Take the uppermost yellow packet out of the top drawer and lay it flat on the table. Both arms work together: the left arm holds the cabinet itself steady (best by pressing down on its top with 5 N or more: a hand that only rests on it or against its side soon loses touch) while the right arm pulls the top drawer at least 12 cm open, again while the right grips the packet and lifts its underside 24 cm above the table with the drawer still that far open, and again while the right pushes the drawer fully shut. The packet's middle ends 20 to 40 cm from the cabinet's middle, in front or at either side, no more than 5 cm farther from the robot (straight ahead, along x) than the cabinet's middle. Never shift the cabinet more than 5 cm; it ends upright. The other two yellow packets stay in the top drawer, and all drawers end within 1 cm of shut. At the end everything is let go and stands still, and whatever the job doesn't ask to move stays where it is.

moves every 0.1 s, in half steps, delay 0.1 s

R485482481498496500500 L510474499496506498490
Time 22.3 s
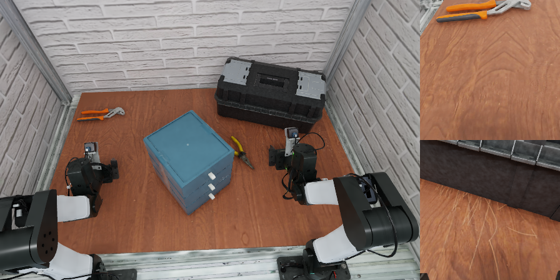C555 R560691376498544590599492506091 L395694364478547585597514518092

R471466462496492500500 L518448497492512497490
R453440432494486500493 L532402496486522495479
R438430413490482499493 L544370501484528493483
R437440397482482497492 L553372492475534492475
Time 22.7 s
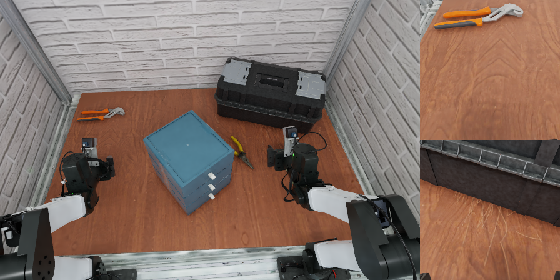C555 R555681371492541591599492512086 L397684364482549585598513513072

R442456391472484496495 L560396478463536489483
R446460394468486494493 L565418467455538489476
R447452398470486494495 L569420461453540488483
R464464413475492492495 L567426459459538491475
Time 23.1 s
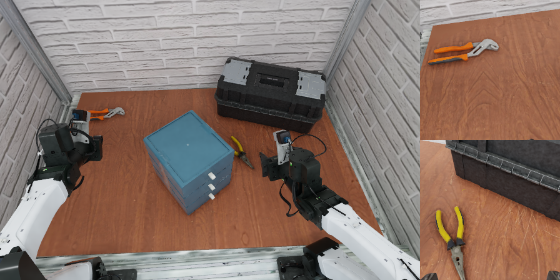C555 R541667356479544587596493527077 L403660366496555583599510498042

R481480428477498492500 L563434461463534491483
R492490443480502493500 L559450462463532491491
R501494464486504493500 L545480467468524494500
R495482462490502495500 L555480468472524496490
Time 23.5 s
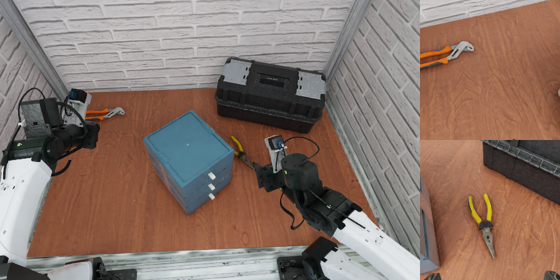C555 R535661345473551582593493535073 L410646364508564576599506484022

R485472457492498497500 L567476465472524498490
R481466460 L562470475478522498494
R479464454496496502492 L566472475480520501500
R478470448492496501492 L570486469478516502500
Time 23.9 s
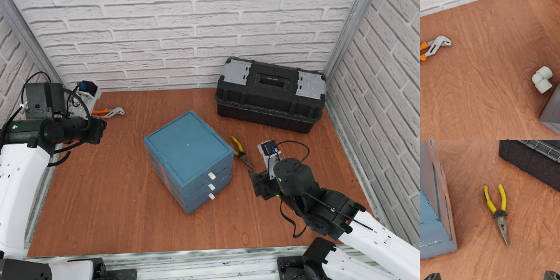C555 R530659338469556577591493541072 L419640362517573566596502472013

R469470436490492501492 L583496468476516504500
R467472433490492501500 L582502470475512506500
R469482434490492499494 L574506469477508506495
R471488434490492497495 L572508471477506508495
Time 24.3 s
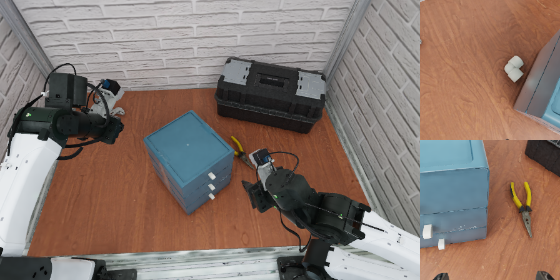C555 R522655327460559570585496552061 L433639358523580556592501461012

R469488438490494497493 L570506473479504508500
R464484441490494499495 L572504475479504508500
R454490467492496501495 L570504475481504511500
R445498490494496502500 L570504475481504511500
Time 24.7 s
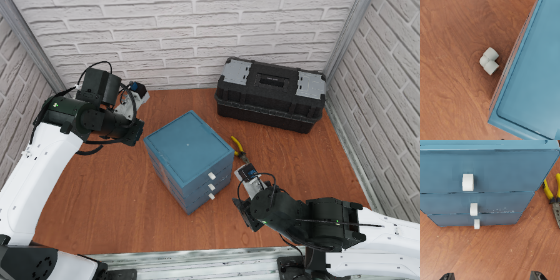C555 R514655315454564561578498562053 L447640355524585546589500454007

R446502520 L570506473479504510500
R445498534499502508500 L564506475479502510500
R457486533501500512500 L542506479483500509500
R469474518503498512500 L525520484483498509494
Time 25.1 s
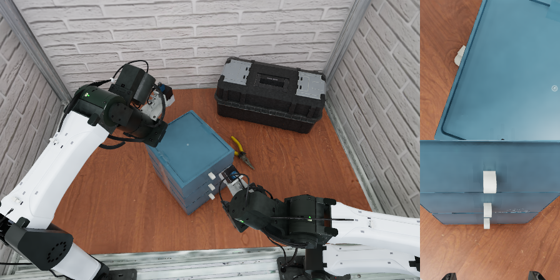C555 R507660316457569559579496562051 L461640352523590537585500448007

R477474506503496510500 L513528487485496509494
R484478503503498508500 L515530491485498509500
R488478503504498506500 L517526493487498509500
R490478503504498506500 L508522497489498507500
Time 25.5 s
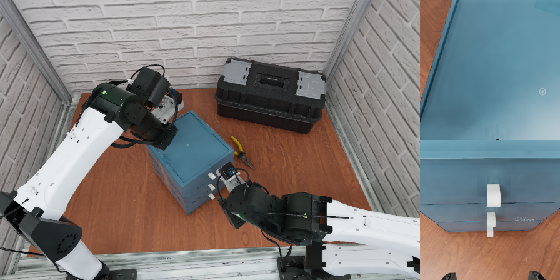C555 R505659318455568559578498562051 L465645351520593530585499448000

R492480503504498506500 L500516498494498506500
R490480503502498506500 L496514498496498506500
R492480503502500506500 L496518498496498506500
R492480503502500506500 L496522500494498506500
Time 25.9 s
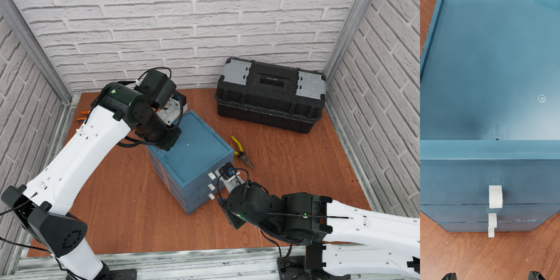C555 R505659318455567558578498563051 L466647351518594528585499448000

R492480505504500506500 L496528500492498505500
R492480505504500506500 L498522502494498504500
R494480506504500506500 L498518502496498504500
R494480506504500506500 L500512502
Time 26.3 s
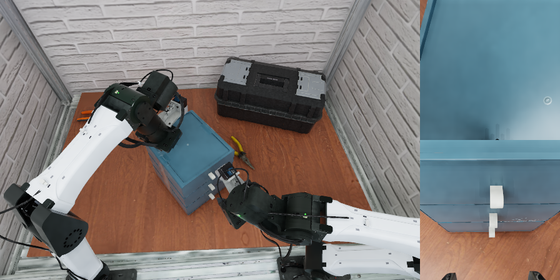C555 R505659317455567558578498563051 L465649350517595526585499448000

R494480504 L500510502
R494480504504500506500 L498510502
R494480506 L498510502
R494480506 L498510502
R494480504 L498510502
R494480504 L498510502
R494480504 L498510502
R494480504 L498510502
R494480504 L498510502
R494482506 L498510502
R496484504 L498510502
R498490504 L500510500
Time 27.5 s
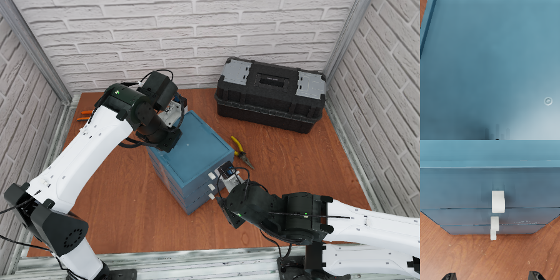C555 R504658318453566559578499563051 L465649350517595526585499448000

R500492502 L500510500
R500494502 L498510500
R500494502 L498510502
R500494502 L498510502
R500494502 L498510500
R500494502 L500510500
R502494502 L500510500
R502494502 L498510502
R502496502 L498510502
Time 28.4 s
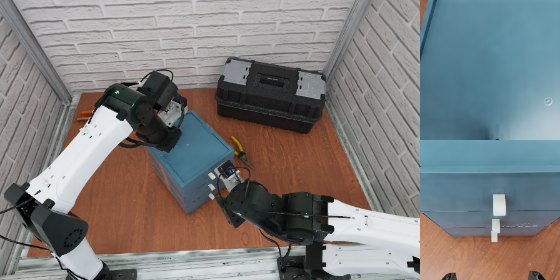C555 R504657318453566559578499563051 L465649351517595526585499448000

L498510500
L500510500
L498510500
R490504521 L498520500
R479510539 L500532500
R464516555498498498500 L500532500
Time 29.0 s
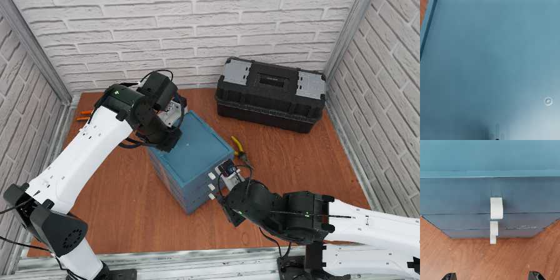C555 R504656320453565560578499562051 L465649351517595527585499448000

R452522557498492500500 L500530500494500506500
R446520548498490502500 L498530500492500505500
R447516538500490504500 L498532500491500507500
R458506519500490504460 L498532500491500507500
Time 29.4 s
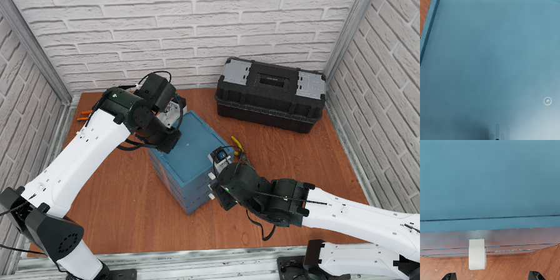C555 R499660330456567560580498561051 L465649351518594528586499448000

R471500508500492506460 L500532500491500507500
R484498499500494504468 L498532500491500507500
R492498501500498502488 L498532498491500507500
R492500501500498502490 L498532498491500507500
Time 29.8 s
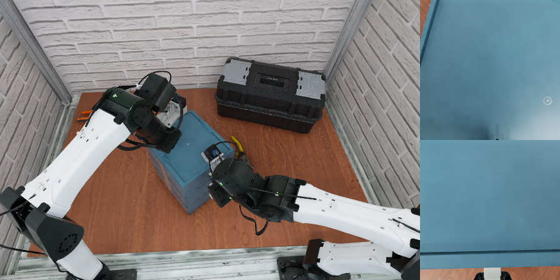C555 R496661331454566559578499563011 L466649351518594529586499448000

R492500501500498502490 L498532498491500507500
R492500501500498502490 L498532498489500507500
R505500484 L498532498491500507500
R518500469 L498532498491500507500
R536502451 L498532498489500507500
R551502438 L498532498489500507500
R555502432 L498532498491500507500
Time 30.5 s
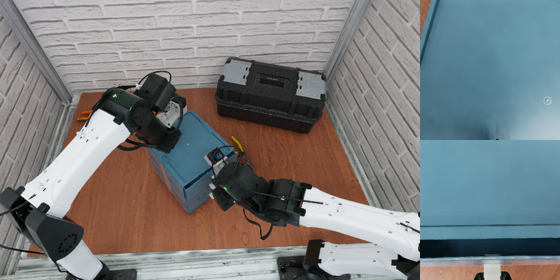C555 R499661328453566559577499563011 L466649351518594529586499448000

R553502434 L498532498489500507500
R553502436 L498532498489500507500
R553502436 L498532498489500507500
R553502436 L498532498489500507500
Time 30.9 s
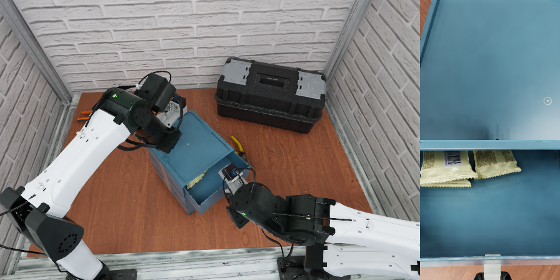C555 R507661317453566559577499563011 L466649351518594529586499448000

R551502440 L498532498489500507500
R535500458 L498532498489500507500
R531500464 L498530498489500507500
R526500468 L498532498489500507500
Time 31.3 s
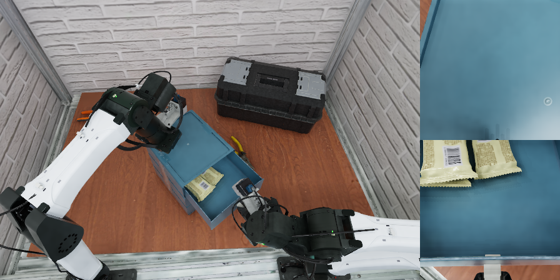C555 R514661308453566558577499563011 L466649351518594529586499448000

R526500468 L498532498489500507500
R524500472 L498532498489500507500
R520500477 L498532498489500507500
R517498481 L498532498489500507500
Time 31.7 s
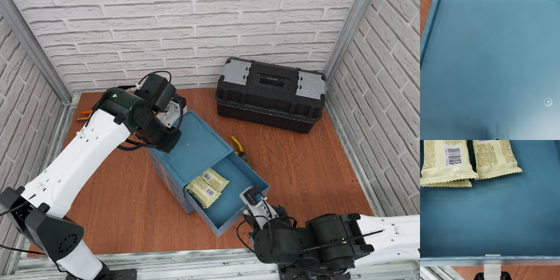C555 R518661303452566558577499564011 L466649351518594529586499448000

R515496485 L498532498489500507500
R515498487 L498532498489500507500
R513496487 L498530498489500507500
R513496487 L498532498489500507500
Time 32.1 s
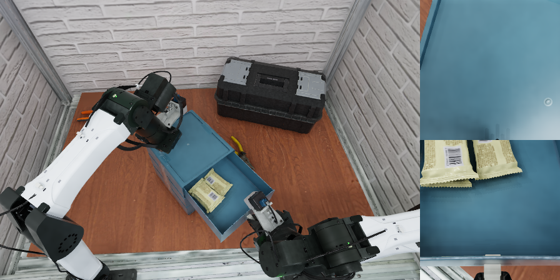C555 R520661301452566558577499564011 L466649351518594529586499448000

R511496491 L498532498489500507500
R506496496 L498532498489500507500
R504496498502502502526 L498532498489500507500
R502496500502502500526 L498530498489500507500
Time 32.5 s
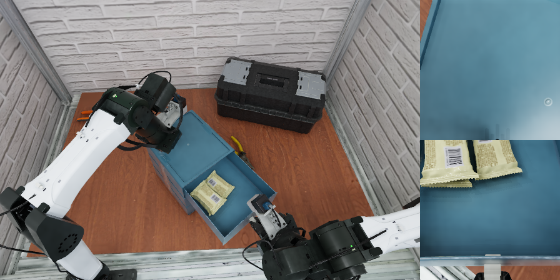C555 R521661299452566558577500564011 L466649351518594529586499448000

R504498500502502500520 L498530498489500507500
R506502504 L498530498489500507500
R508506505 L498530498489500507500
R508506505 L498530498489500507500
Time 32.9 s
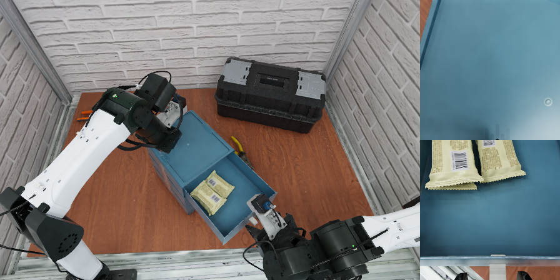C555 R520660299450565558577501564035 L466649351518594529586499448000

R508506505 L498532498489500507500
R508506505 L498532498489500507500
R510506505 L498532498489500507500
R510506505 L498530498489500507500
R510506505 L498532498489500507500
R510506505 L498532498489500507500
R510506505 L498532498489500507500
R510506505 L498530498489500507500
R508506505 L498532498489500507500
R508506505 L498532498489500507500
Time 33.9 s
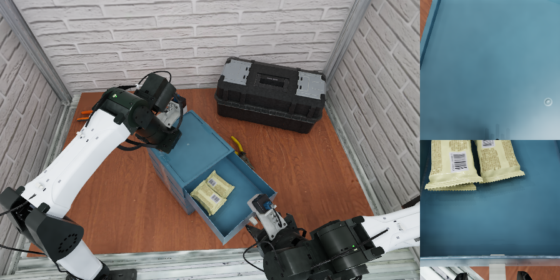C555 R521660299450565558577502564035 L466649351518594529586499448000

R506506502 L498530498489500507500
R506506502 L498532498489500507500
R506506502 L498532498489500507500
R506506502 L498532498489500507500
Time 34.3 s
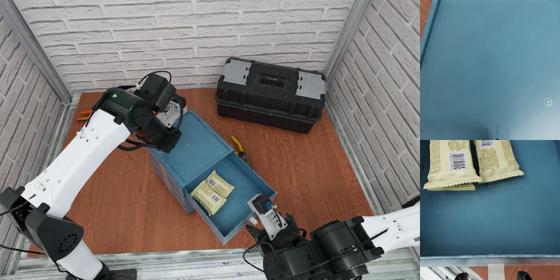C555 R521660299451565558577502563035 L466649351518594529586499448000

R506506502 L498532498489500507500
R506506502 L498532498489500507500
R506506502 L498532498489500507500
R506506502 L498532498489500507500
R504506502 L498532498489500507500
R504504502 L498530498489500507500
R502504502 L498530498489500507500
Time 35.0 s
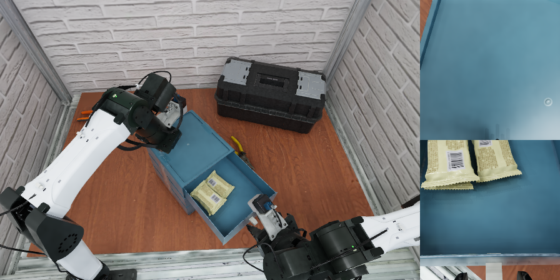C555 R521660299451565559577501563035 L466649351518594529586499448000

R502504502 L498532498489500507500
R502504502 L498532498489500507500
L498532498489500507500
L498532498489500507500
R502504502 L498532498489500507500
R502504502 L498532498489500507500
L498530498489500507500
L498530498489500507500
L498532498489500507500
R504480494 L498530498489500507500
R507456488 L498530498489500507500
R499420486490498493508 L498532498489500507500
R489394487481498487508 L498530498489500507500
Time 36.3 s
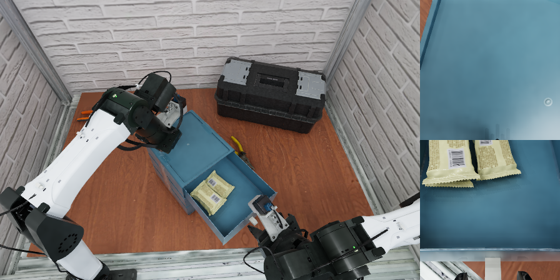C555 R522657298452565558576498565037 L466649351518594529586499448000

R476408500471498480510 L498530498489500507500
R469438506468492474506 L498532498489500507500
R461476511468486472507 L498532498489500507500
R449492510468478476500 L498532498489500507500
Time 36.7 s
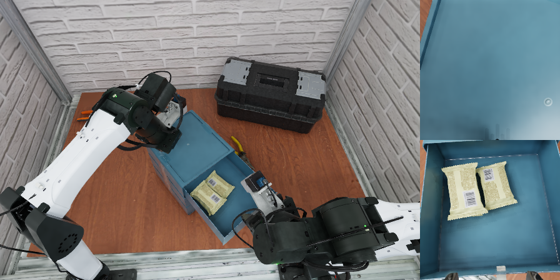C555 R517641301459574554580501560049 L466649351518594529586499448000

R437498511467476482505 L498530498489500507500
R433496511469476488500 L498530498489500507500
R446492498476478496500 L498532498489500507500
R450492496480480501500 L498532498489500507500
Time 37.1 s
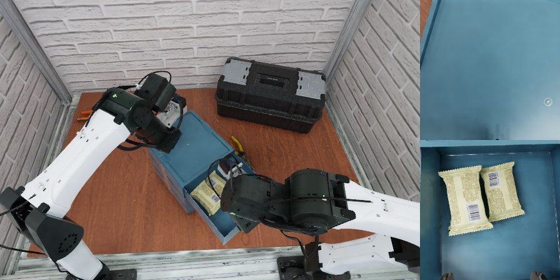C555 R510642307469584544579497561055 L466649351518594529586499448000

R454494499482484503500 L498530498489500507500
R452494504484488503500 L498532498489500507500
R458494505486490503500 L498532498489500507500
R464498499488490505500 L498530498489500507500
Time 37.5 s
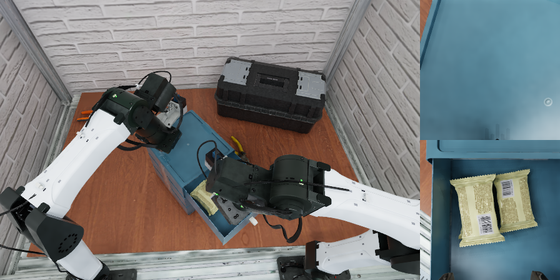C555 R504643309470589536576499565055 L466649351518594529586499448000

R470498498489492507500 L498532498489500507500
R474500498491492507500 L498532498489500507500
R472502500493494508500 L498530498489500507500
R472506500493494508500 L498532498489500507500
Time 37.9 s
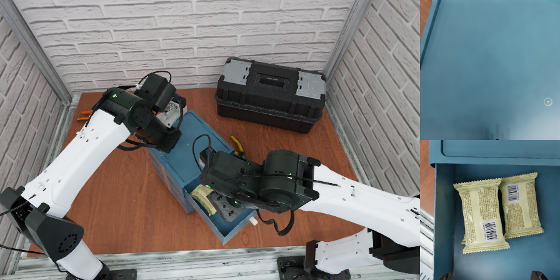C555 R502644310471590532575501566055 L466649351518594529586499448000

R472508500493494508500 L498532498489500507500
R476508498494494506500 L498532498489500507500
R480506497494496506500 L498532498489500507500
R482504495494496506500 L498532498489500507500
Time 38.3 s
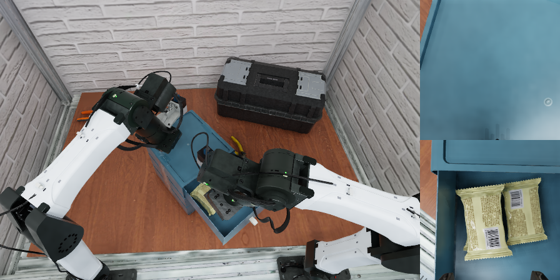C555 R500645311470590532575501567055 L466649351518594529586499448000

R484502495496496506500 L498530498489500507500
R484502493496496506500 L498530498489500507500
R484500493496496506500 L498532498489500507500
R484500493496496506500 L498532498489500507500
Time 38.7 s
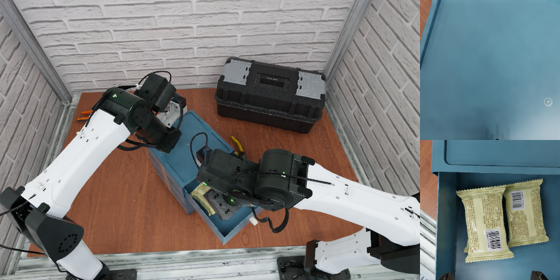C555 R500645311470590532574502567055 L466649351518594529586499448000

R486500495496496506500 L498532498489500507500
R486500495496496506500 L498532498489500507500
R486500493494496504500 L498532498489500507500
R486498493494496504500 L498532498489500507500
R486498493496496506500 L498530498489500507500
R486498493496496506500 L498532498489500507500
R486496493496496506500 L498530498489500507500
R486496493496496506500 L498532498489500507500
R478516500496490506505 L498532498489500507500
R469534508496482506505 L498532498489500507500
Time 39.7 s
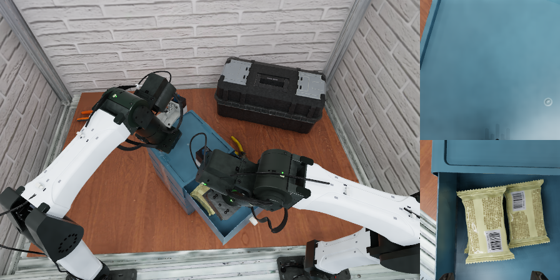C555 R499646311470590532574501567056 L466649351518594529586499448000

R461554515494478506500 L498532498489500507500
R453556517495478508500 L498532498489500507500
R449546512495480510500 L498532498489500507500
R449540508497484512500 L498532498489500507500
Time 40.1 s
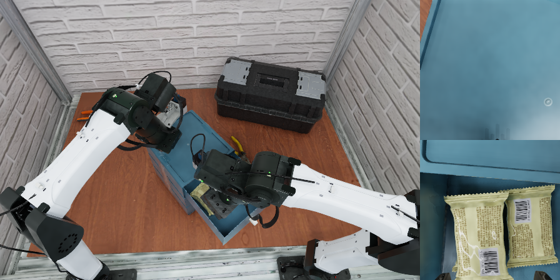C555 R498655315471591529570500571059 L466649351518594529586499448000

R455528507497490512500 L498532498489500507500
R460522505497492512500 L498532498489500507500
R466510501495494512500 L498532498489500507500
R474504500495494510500 L498532498489500507500
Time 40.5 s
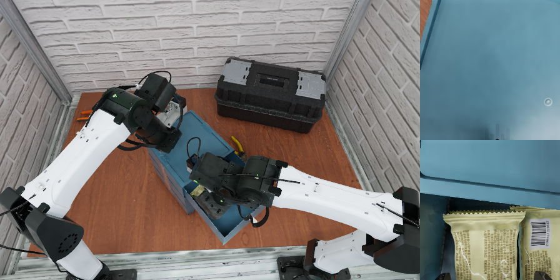C555 R495660316469591528568500573059 L466649351518594529586499448000

R478500496495496508495 L498532498489500507500
R482500495495496508495 L498530498489500507500
R482500495495496508490 L498530498489500507500
R484500495496496506490 L498532498489500507500
